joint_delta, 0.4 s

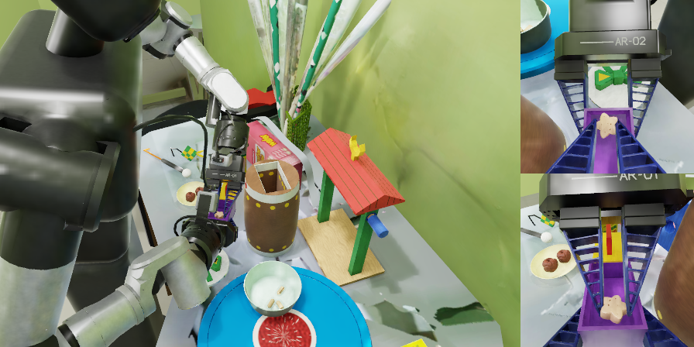R joints 14 -19 37 -115 126 -39 27, 200 90 79, 31 86 -41, 94 -35 -1, 52. L joints -40 68 -68 -104 -54 -46 10, 202 85 102, -28 -77 -58, -94 34 0, 21. Camera 169 -611 851, 14 73 -67, 98 -19 0

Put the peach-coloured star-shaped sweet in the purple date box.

R499499500500498501499459 L501497497504496499501515
